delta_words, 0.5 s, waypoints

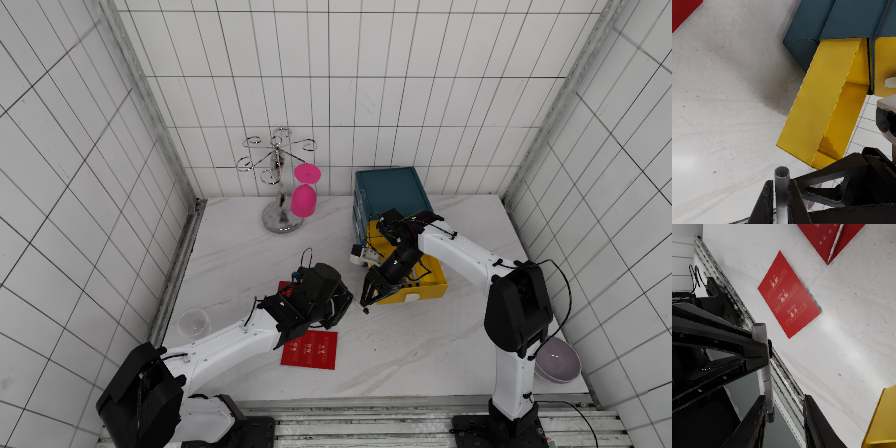R 82 746 386, -56 73 -39, 55 68 49, 29. L 35 745 393, 54 66 52, 47 -75 46, 9. Camera 906, 0 77 64, 100 -1 0

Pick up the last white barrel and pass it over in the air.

R left 8 up 10 near 7 ccw 1 tipleft 2 open 1 L right 6 up 10 away 4 tipaway 2 tipright 2 close 9
